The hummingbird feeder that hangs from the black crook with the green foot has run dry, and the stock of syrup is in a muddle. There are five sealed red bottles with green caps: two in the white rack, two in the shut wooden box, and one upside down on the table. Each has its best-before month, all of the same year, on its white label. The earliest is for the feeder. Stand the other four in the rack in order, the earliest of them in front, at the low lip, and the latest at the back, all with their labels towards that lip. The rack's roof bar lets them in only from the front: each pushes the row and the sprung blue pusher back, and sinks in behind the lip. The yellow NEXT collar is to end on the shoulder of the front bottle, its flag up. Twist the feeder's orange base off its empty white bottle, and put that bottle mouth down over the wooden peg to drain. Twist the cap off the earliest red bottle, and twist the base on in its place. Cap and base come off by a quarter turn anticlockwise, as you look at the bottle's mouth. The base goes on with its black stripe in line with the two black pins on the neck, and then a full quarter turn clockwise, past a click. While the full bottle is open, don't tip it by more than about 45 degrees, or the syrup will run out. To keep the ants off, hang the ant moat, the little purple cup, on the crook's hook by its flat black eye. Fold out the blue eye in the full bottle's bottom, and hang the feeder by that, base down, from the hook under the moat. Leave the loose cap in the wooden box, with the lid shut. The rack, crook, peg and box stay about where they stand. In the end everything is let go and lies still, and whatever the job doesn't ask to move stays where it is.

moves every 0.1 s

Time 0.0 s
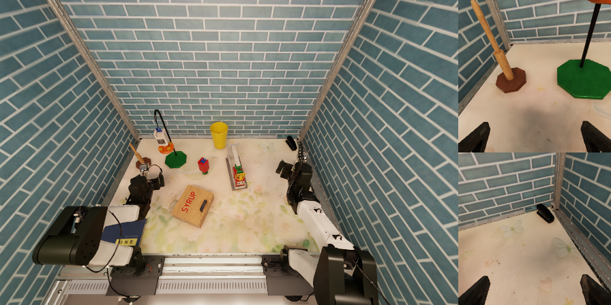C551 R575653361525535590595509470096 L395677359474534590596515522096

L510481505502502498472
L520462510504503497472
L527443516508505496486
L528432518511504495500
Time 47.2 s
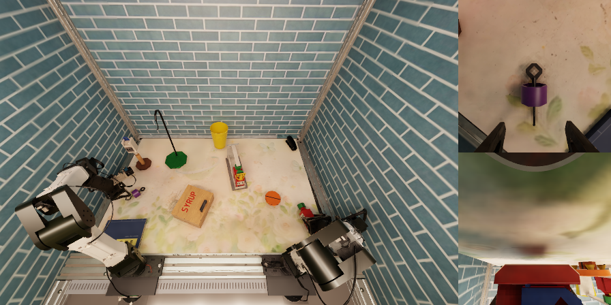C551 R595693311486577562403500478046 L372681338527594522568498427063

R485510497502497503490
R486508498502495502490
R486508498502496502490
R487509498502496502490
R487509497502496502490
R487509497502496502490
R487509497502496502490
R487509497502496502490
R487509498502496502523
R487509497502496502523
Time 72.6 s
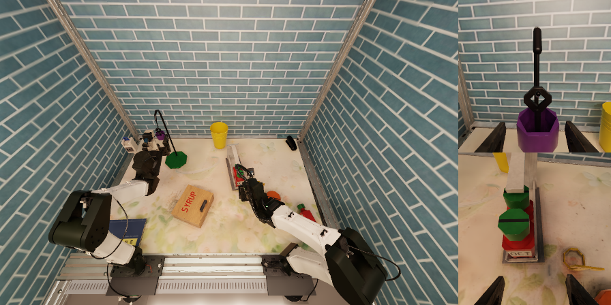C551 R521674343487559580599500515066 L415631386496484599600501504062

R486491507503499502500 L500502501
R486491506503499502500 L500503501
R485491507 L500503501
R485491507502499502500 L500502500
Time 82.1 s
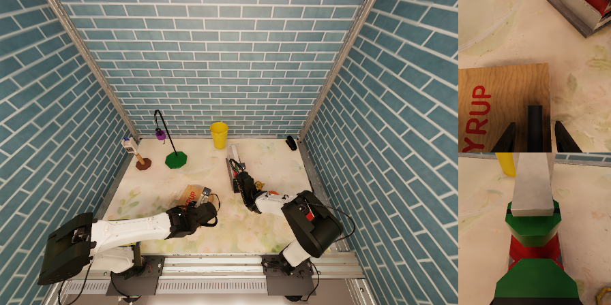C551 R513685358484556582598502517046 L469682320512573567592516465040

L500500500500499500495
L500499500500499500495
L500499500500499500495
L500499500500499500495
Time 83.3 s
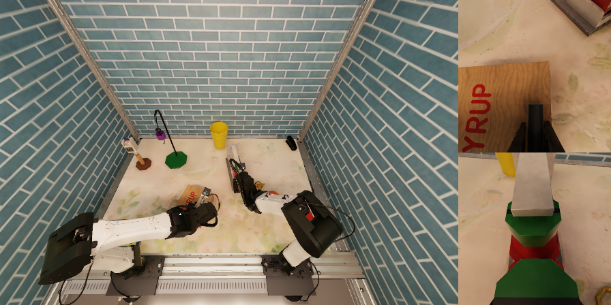C551 R513685358484556582598502517046 L469683320511574566592517466018

L501498500500500499495
L501498500500500499495
L501499500500500499495
L501499500500500499495
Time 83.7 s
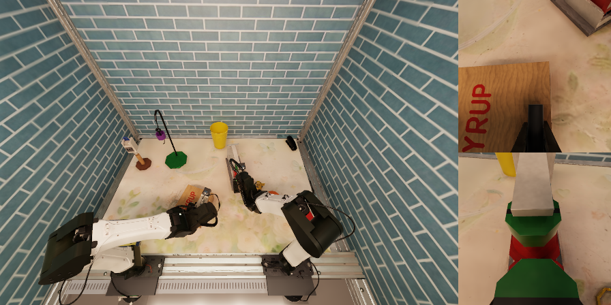C551 R513685358484556582598502517046 L469683320511574566592517466015

L501499500500500499495
L501499500500500500495
L501499500500500500508
hold
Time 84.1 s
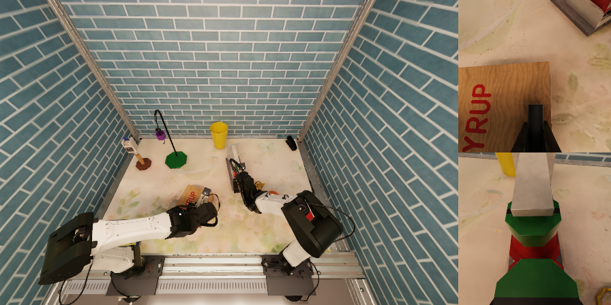C551 R513685358484556582598502517046 L469683320511574566592517466015

hold
hold
R500488500499500499490 L497490499498501495500
R500475500 L493482499495502491500
R498465498 L490475499493502487500
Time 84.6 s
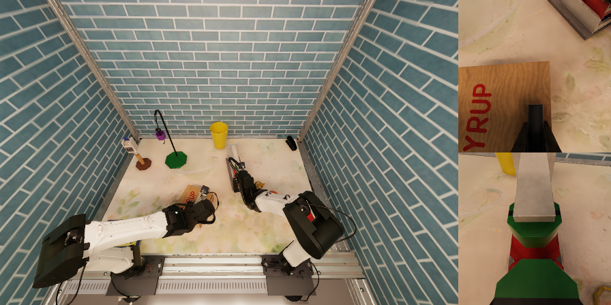C551 R513683358485558580598501517046 L468679321516575564594509466015

R497458495501499501490 L487473499494502486500
R499455491 L485476500494503488500
R500452490503500502490 L484479500494503489500
R504462481503501502490 L484483500495504490500
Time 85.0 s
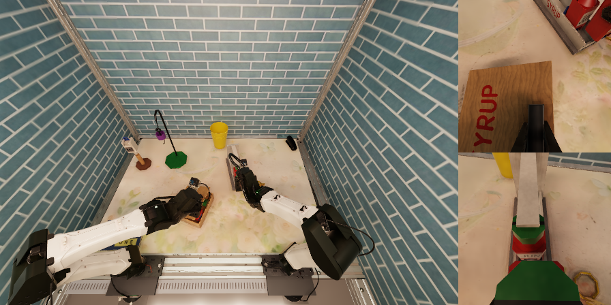C551 R515675354488561579599498516046 L465671322529575560594491466015

R503473472503499503490 L483484500495504490500
R500484474502498504490 L487490499496504494500
R510490492502496505490 L486492499496504493500
R518488512503494506490 L486492499496504492500
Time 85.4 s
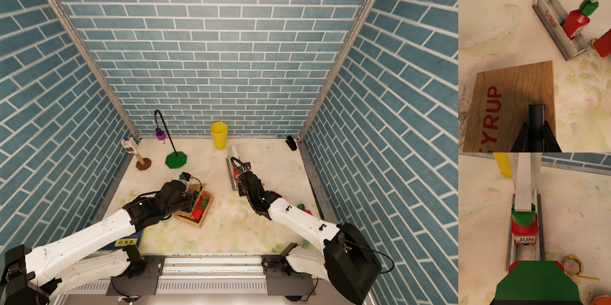C551 R521669347491561579599496515046 L460664323539573556591476467015

R515485518504493507490 L487493499496504493500
R510480525506491507490 L487494499497504494500
R503476529508488508490 L488495499497504494500
R504473536509487508490 L487494499497504493500
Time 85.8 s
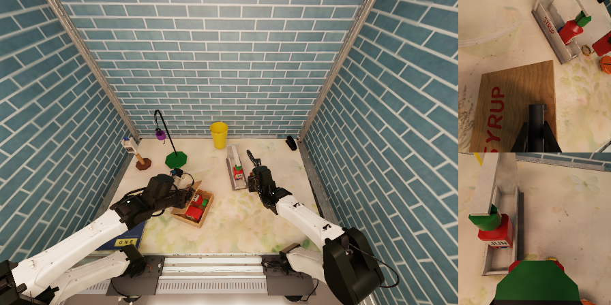C551 R530670351492563577599496514046 L456661324546571554589467468015

R499470536510488508490 L490496498498504495500
R497471539512488508490 L489496499498504495500
R499473542512488507490 L489495500498504494500
R505477546512488507490 L487493501498504492500
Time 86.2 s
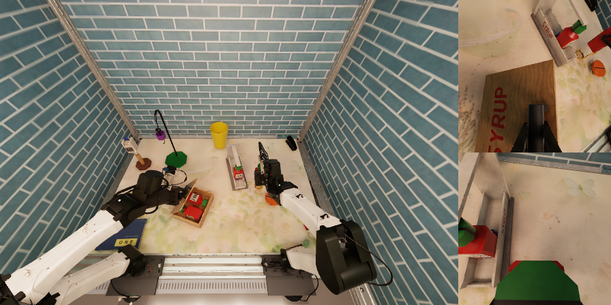C551 R539671360489565576599498515046 L452658326553568552585457469015

R501475539512489506490 L490495500499504495500
R496478541514488506490 L490495500499504494500
R493481545514488506490 L489494502498504493500
R496486553514488505490 L485493504498504492500
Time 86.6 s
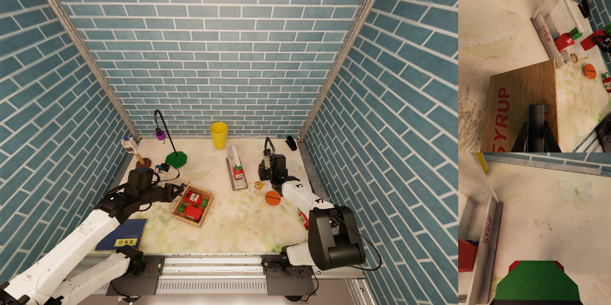C551 R544673366488565575598499518046 L448657327557565550582451471015

R496482544514490505490 L491495502499504494500
R484485540515490504490 L492495503500505494500
R471490539516490504490 L490495505500505492500
R465496542515490504490 L487494507500505491500
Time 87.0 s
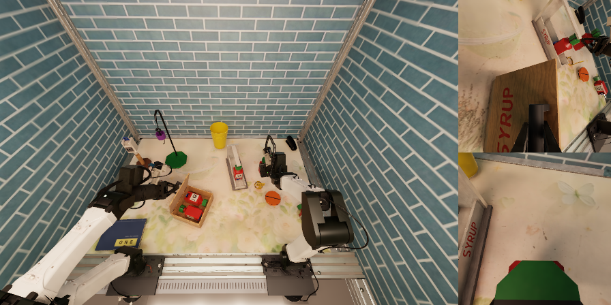C551 R546680375486565575598498520046 L442655329563561548577442474015

R469506532512492504490 L485495508500505490500
R476508521511493505490 L483496509500505489500
R483503517511495505490 L485497508501505491500
R485504514511495505490 L483499509502504490500
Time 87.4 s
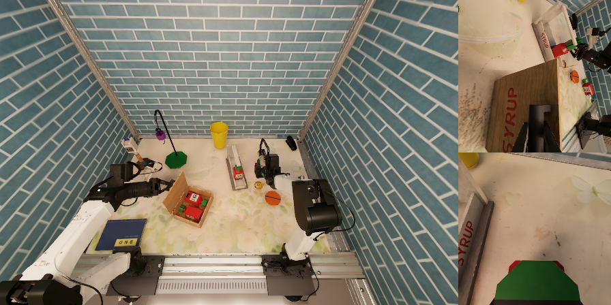C551 R542687379485564575598498522046 L436655331569556545570432478014

R485510511509495505490 L481500510502504489500
R485511507507495505490 L485500509503504491500
R486512502503495504490 L485501509503504492500
R487513497500494504490 L487502508504503493500
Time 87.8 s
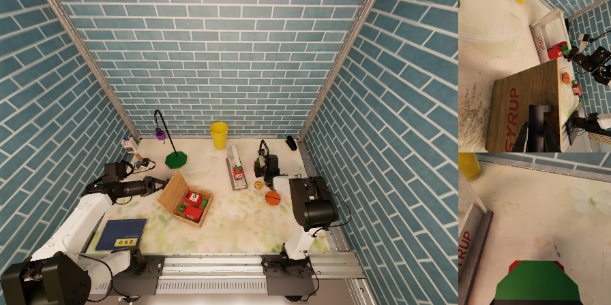C551 R542687382484559579598497522046 L431656333576549543561423481014

R487514495498494503490 L485503509504503493500
R488514495498494503490 L488502508505503496500
R489511497499495504490 L491501507505502500500
R490508498499495504490 L493501507506501503500
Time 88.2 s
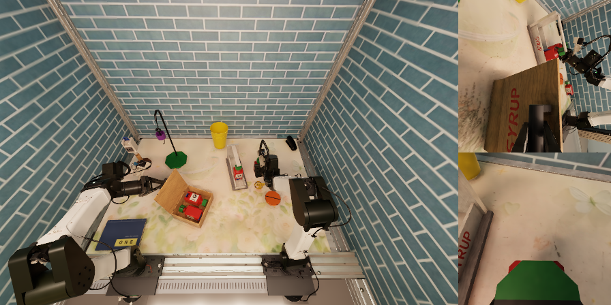C551 R542687382484558580598497522046 L428657334579545542555419482015

R491506500500495504490 L494501507506500504500
R491505500500495504490 L494501508506500504500
R491505500500495504490 L495503506505500504500
R490505500500495504490 L497505504505501504500
R490505500500495504490 L497506504505501504500
R490505500500495504490 L497506504505501504500
R491505500500495504490 L497506504505501504500
R492505500499496503490 L497506504505501504500
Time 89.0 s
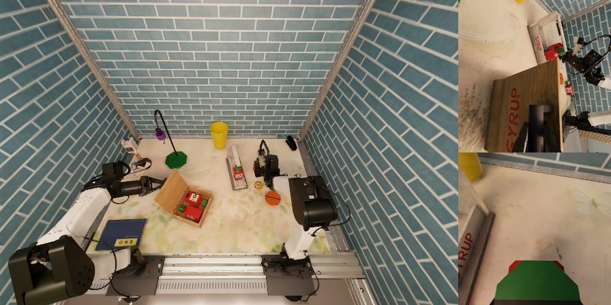C551 R541687382482557580597498523046 L428657334579545542555419482015

R494505498499497503490 L497506504505501504500
R495504498498498502523 L497505504505501504500
R496504497498498501523 L497505504504501504500
R498503498499499500516 L498505503504500504500
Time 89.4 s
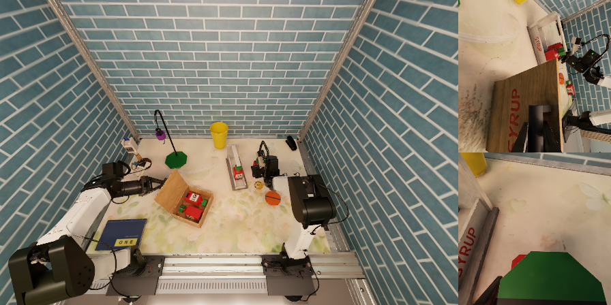C551 R540690382479559578597501526067 L428657334579545542556419481015

R500495501 L498504503503500503500
R501492503 L499504501
R501492502 L499504500
R501492503 L499504500
R501493502 L500504500
R501492503 L500504500
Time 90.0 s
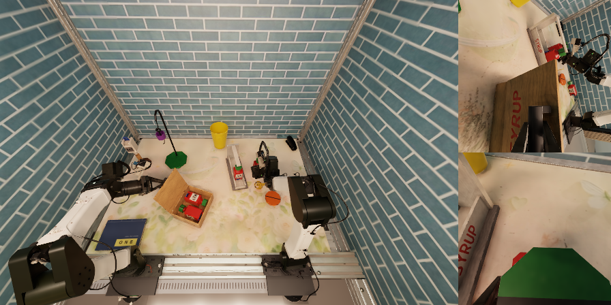C551 R539691381478560577597501526068 L428657335578544543557421478015

R500493502 L499504500
R500493502 L499504500
R500494502 L500504500
R501495502 L500504500
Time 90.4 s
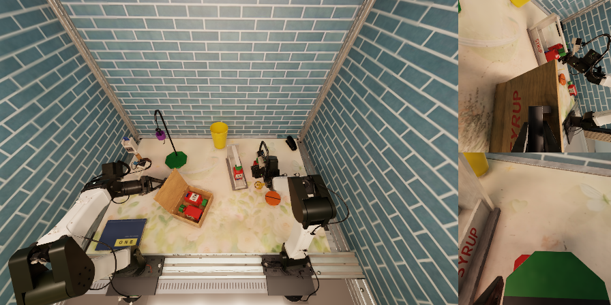C551 R539689382478558578597501526068 L428657335578544543557421478015

R501496501 L500504500
L500504500
L499504500
L499504500
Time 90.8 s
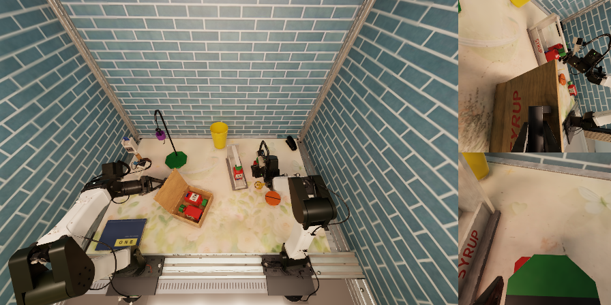C551 R539689382479558579597501526068 L428657335578544543557421478015

L500504500499500501514
L500504499499500501512
L502503497497500499506
L504502493494500496500
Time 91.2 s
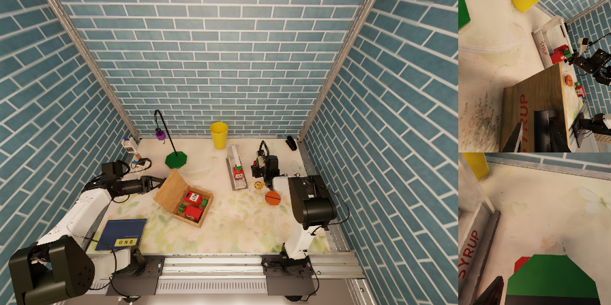C551 R539689382479558579597501526068 L426658337576547546562425475027

L505501493494500495500
L505501493494500495500
L504500494495500495500
L504499495496500496500
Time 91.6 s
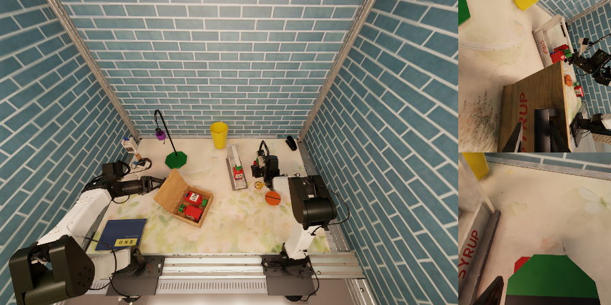C551 R539689382479558579597501526068 L427659336576547545561424477027

L504499496497501496500
L503499496497501497500
L502499497
L501500498
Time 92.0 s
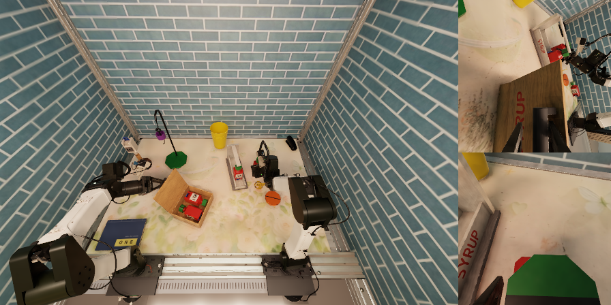C551 R539689382479558579597501526068 L427659336577546544559422478027

hold
hold
hold
L489492491499500500500
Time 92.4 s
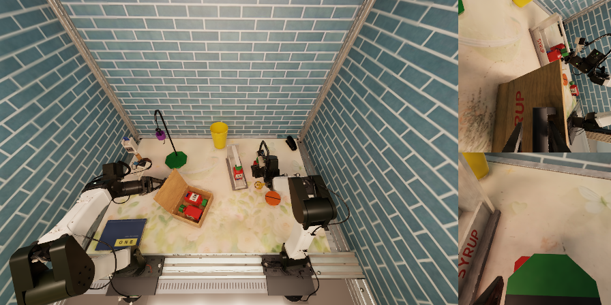C551 R539689382479558579597501526068 L427659335578545543558421479027

L478484483498501499500
L472474480500500500500
L474466481503500501500
L491455479505497506500
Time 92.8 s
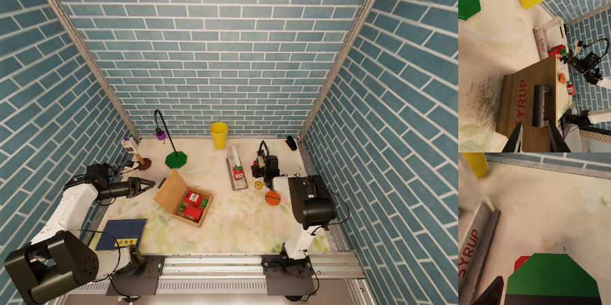C551 R539689382479558579597501526068 L418652330576547544558420485027

L504447478505492510500
L518459473506488512500
L525474471506484512500
L519493480503484509500
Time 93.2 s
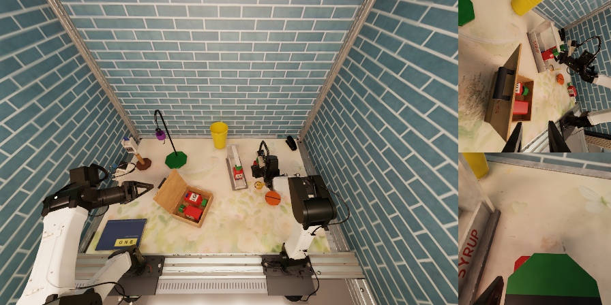C551 R539689382479558579597501526068 L426639318569550553567427483027

L514506487501481507500
L512508494503480507500
L511508495505480506500
L510504496508477505500
